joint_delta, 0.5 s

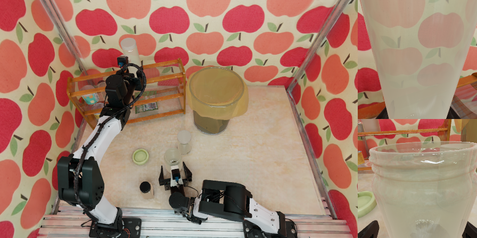R joints 79 133 48 76 66 9, 238 82 56, 98 21 -3, 21 -98 -3, 95. L joints -7 96 78 17 0 0, 536 236 356, 99 -13 -1, -13 -99 0, 54. Camera -97 33 919, 57 3 -82, 2 -100 -2

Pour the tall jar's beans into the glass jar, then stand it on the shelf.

R490504512491504487501 L500500498505500500484
